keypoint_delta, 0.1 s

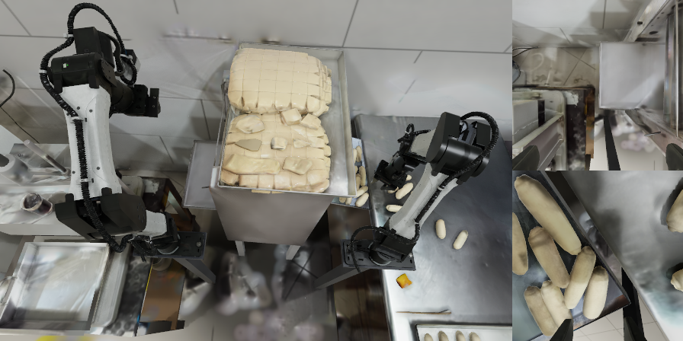R 455 949 438, -16 99 0, 82 13 -55, 37. L -297 560 471, 0 89 45, 100 2 -4, 94. Camera 1047, 0 89 46, 100 0 0

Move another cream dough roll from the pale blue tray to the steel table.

R481495527482491508483500496 L500500500
